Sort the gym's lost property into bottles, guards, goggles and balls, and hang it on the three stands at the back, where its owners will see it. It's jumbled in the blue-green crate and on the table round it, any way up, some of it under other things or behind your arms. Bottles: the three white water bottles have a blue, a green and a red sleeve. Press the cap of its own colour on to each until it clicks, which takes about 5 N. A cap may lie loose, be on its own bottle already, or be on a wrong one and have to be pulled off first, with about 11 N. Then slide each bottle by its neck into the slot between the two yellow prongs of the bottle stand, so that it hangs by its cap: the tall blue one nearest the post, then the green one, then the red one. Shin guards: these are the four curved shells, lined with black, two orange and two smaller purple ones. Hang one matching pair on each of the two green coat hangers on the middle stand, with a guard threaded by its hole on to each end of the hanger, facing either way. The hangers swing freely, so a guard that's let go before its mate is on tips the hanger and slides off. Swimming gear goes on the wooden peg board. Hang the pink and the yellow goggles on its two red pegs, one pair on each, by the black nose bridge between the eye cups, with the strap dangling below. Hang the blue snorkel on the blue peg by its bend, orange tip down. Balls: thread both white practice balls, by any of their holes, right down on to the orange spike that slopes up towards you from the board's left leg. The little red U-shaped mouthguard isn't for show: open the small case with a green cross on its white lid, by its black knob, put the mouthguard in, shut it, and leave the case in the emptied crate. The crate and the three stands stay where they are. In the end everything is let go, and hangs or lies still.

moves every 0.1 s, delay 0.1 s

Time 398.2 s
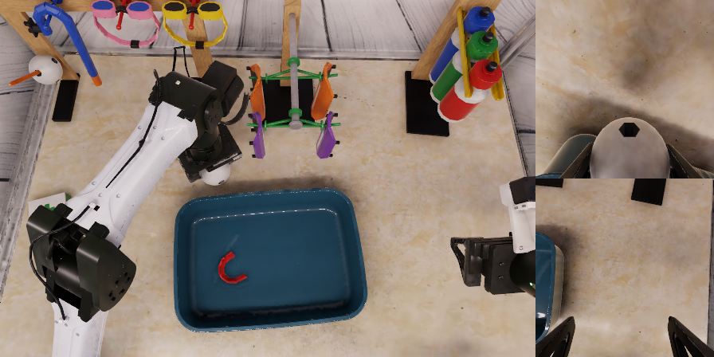C570 R582635272495585552600501507087 L473668315499600499588501548062

L457464512507501498490
L454470506507502498490
L468473501507503498490
L471472504510504497490
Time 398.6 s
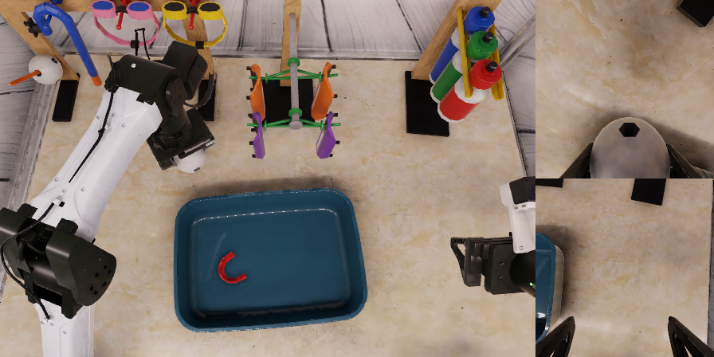C570 R582635272495585552600501507087 L460662319500600501586499550062

L469475508512504497490
L462477509513504497490
L470479510512503497490
L468477512514503497490
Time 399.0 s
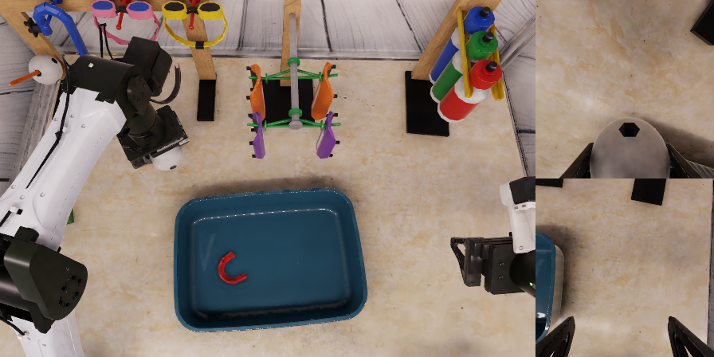C570 R582635272495585552600501507087 L449659319501600506587496549062

L469476513516505497490
L464476512517505497490
L473475512516505497490
L471473515518504498490
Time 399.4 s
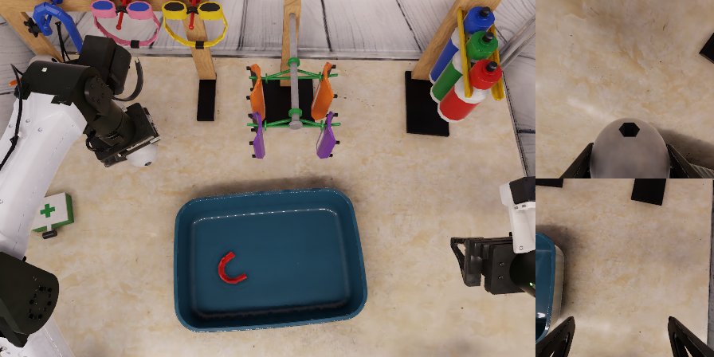C570 R582635272495585552600501507087 L437657321503599512587492548062

L471472517519505498490
L465472516520505499490
L473473515518505499490
L470470516519505500490
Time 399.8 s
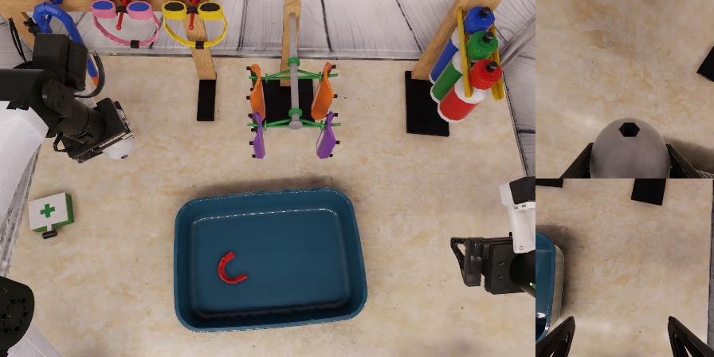C570 R582635272495585552600501507087 L426654324504597522588486546062

L471468517521506501490
L466465517522506501490
L473468515520505501490
L471464515521505503490
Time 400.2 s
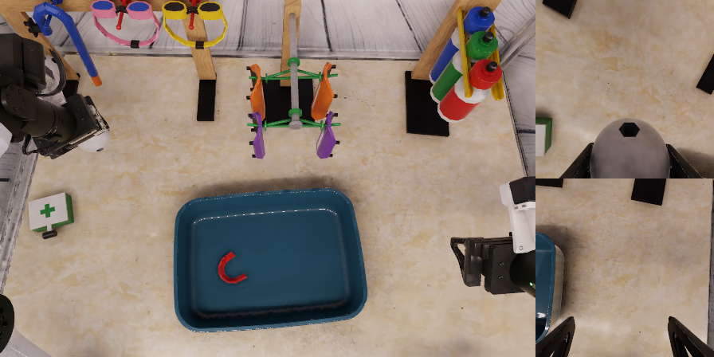C570 R582635272495585552600501507087 L416650326505594533589481542062

L472463514522506504490
L466460514523507504490
L473463513521506504490
L470461512522506505490
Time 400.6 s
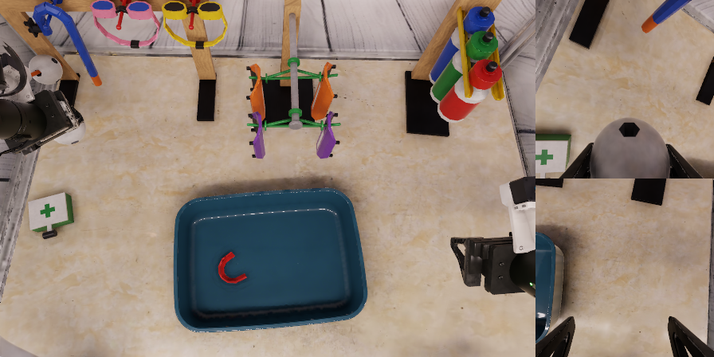C570 R582635272495585552600501507087 L405646328504590543590478538062

L471460510523507506490
L467456509525508507490
L474459509522507507490
L472457508523507508490
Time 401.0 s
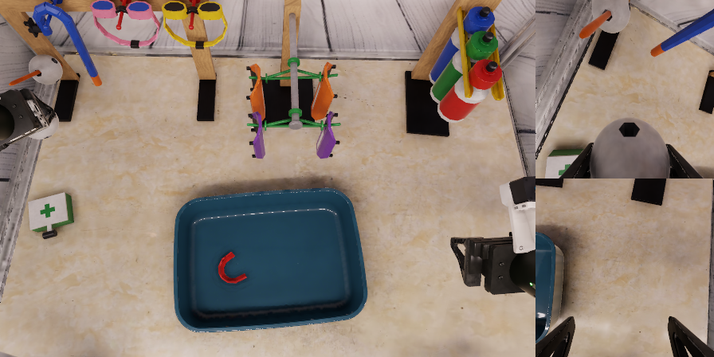C570 R582635272495585552600501507087 L395642329502585553591476534062

L474458507523508509490
L474459506524508509490
L476459506522507509490
L483465512520507509490
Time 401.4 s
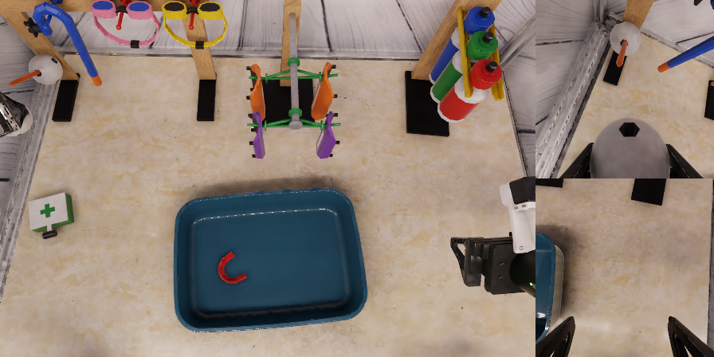C570 R582635272495585552600501507087 L385638328501578562593476528062

L491471518518507508490
L495477519516507507490
L494480518515505506490
L493484517513504506490
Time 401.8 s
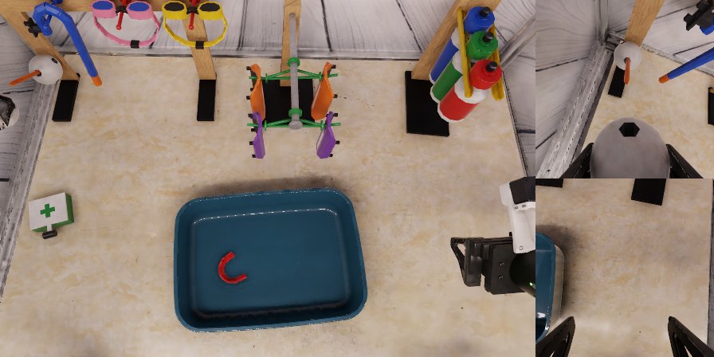C570 R582635272495585552600501507087 L382635331500573569595478523062

L493488517512504505490
L493490517511504505490
L492493517510503504490
L493493515510503504490
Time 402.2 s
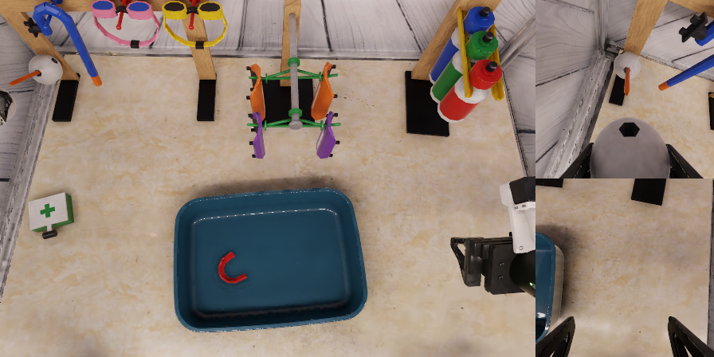C570 R582635272495585552600501507087 L381634333499570572596479521062

L495491512509503503490
L496488510509503503490
L497487510509503503490
L497487510509503503490
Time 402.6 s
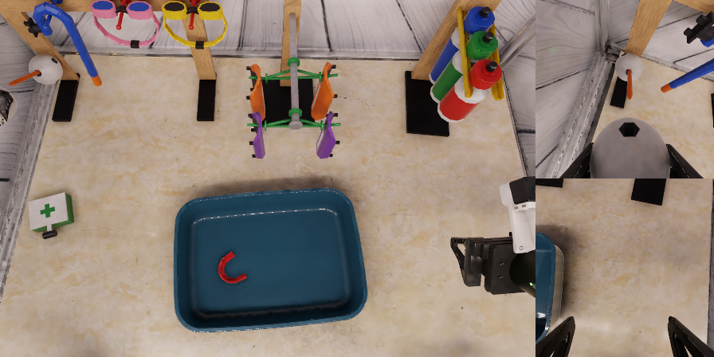C570 R582635272495585552600501507087 L380636334499569572596480521062

L498488509509503503490
L498489508508502503490
L498490506506501502490
L499488505505501502490
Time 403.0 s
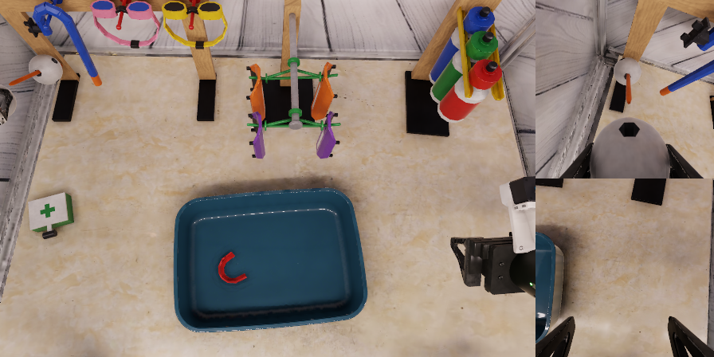C570 R582635272495585552600501507087 L379635336500566575596480518062

L499490503504500502490
L499492501
L499494500
L500496498
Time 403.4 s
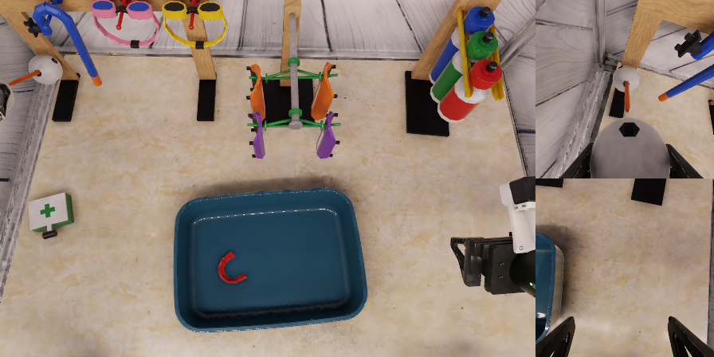C570 R582635272495585552600501507087 L379634337500563577597480517062

L500497498
L500497498
L500497498
L500497498
L500497498
L500498498
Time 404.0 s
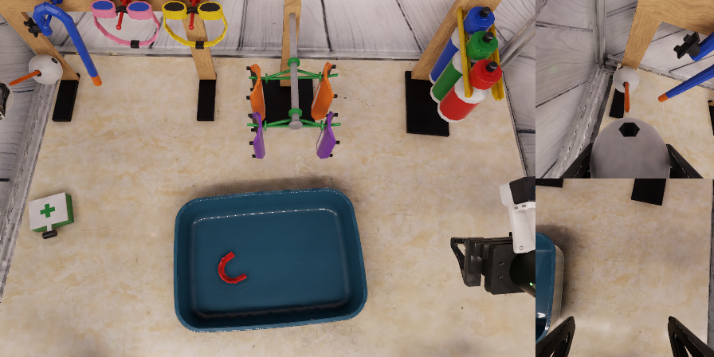C570 R582635272495585552600501507087 L379633337499563578597480517062

hold
hold
L500503499
L500503499
